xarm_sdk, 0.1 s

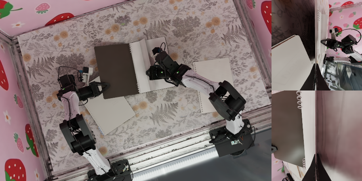R 393 -19 18, 28 55 -79, -7 -80 -59, 1. L 389 192 55, 6 -93 -35, -4 -36 93, 2. Camera 178 118 1422, 11 -4 -99, -31 -95 0
right.set_servo_cartesian([392.5, -18.7, 18.1, -143.0, -10.6, -13.2])
right.set_gripper_position(13)
left.set_servo_cartesian([388.9, 192.0, 55.3, 110.8, -3.4, 2.3])
left.set_gripper_position(18)

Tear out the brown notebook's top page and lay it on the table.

right.set_servo_cartesian([382.2, -62.2, 33.5, -147.0, -9.4, -11.5])
right.set_gripper_position(0)
left.set_servo_cartesian([389.2, 192.6, 52.7, 112.6, -2.9, 1.9])
left.set_gripper_position(0)
